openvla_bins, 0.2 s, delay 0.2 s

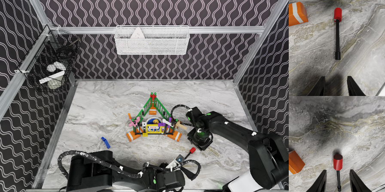R 260 250 869, 2 63 78, 65 58 -48, 39. L 137 354 813, 48 7 87, 70 56 -44, 39. Camera 891, -1 -63 -78

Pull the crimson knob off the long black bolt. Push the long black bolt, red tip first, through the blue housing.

127 128 128 128 127 128 108 128 128 128 129 127 127 109
